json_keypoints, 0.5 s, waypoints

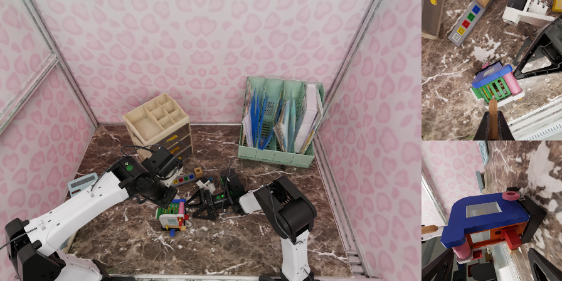R 241 25 84, -24 94 -23, -2 -24 -97, 95. L 232 100 207, 22 -13 -97, -51 -86 1, 11. Camera -103 -57 912, 63 2 -77, 1 -100 -1
{"right": {"points": [269.5, -88.1, 112.0, 242.2, 39.1, 140.0, 240.3, 11.2, 28.3]}, "left": {"points": [205.9, 116.2, 323.1, 224.3, 86.7, 207.2, 240.0, 113.5, 207.0]}}

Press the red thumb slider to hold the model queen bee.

{"right": {"points": [269.1, -89.0, 116.0, 240.0, 37.4, 146.5, 239.3, 11.4, 33.6]}, "left": {"points": [205.9, 116.2, 323.1, 227.1, 91.5, 207.1, 237.2, 108.8, 207.0]}}
